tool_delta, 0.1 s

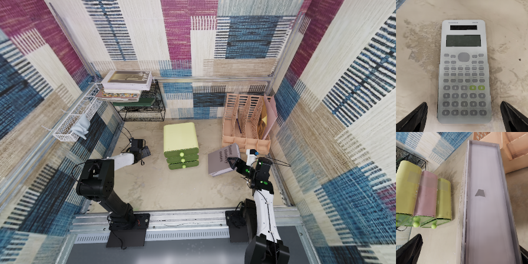R 205 739 384, -49 45 75, 70 72 2, 90. L -408 853 507, -32 77 55, 86 0 50, 91. Camera 893, 0 77 64, 100 0 0

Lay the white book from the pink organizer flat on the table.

R506527507504503489501 L496503510499502500500
